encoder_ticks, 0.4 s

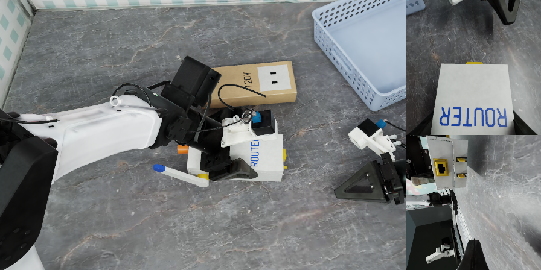R joints -4 116 54 -60 -65 -36, 237 -169 57, -16 92 -37, 9 -35 -93, 0. L joints -34 108 65 -19 35 50, 299 -5 70, 0 -69 -72, -100 0 -1, 72. Camera -1 5 713, 47 11 -88, 6 -99 -9
2007,3363,2660,1364,1306,1634,0,1666,3282,2788,1828,2449,2613,72

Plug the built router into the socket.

2013,3345,2663,1377,1313,1630,0,1680,3284,2807,1794,2472,2640,32
